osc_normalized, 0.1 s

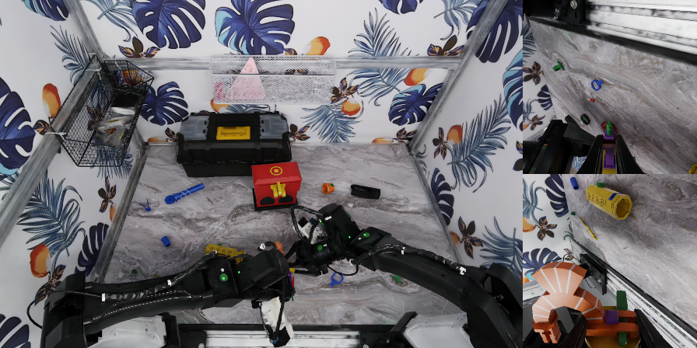R 170 -12 147, -11 80 -59, -2 -60 -80, 41. L 101 -8 161, 16 -60 -78, -10 78 -62, 13. Camera -122 54 900, 63 1 -78, 1 -100 0

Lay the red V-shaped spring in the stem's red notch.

[0.001, -0.003, 0.000, 0.000, 0.000, 0.000, 1.00, 0.002, 0.002, 0.003, 0.000, 0.000, 0.000, 1.00]
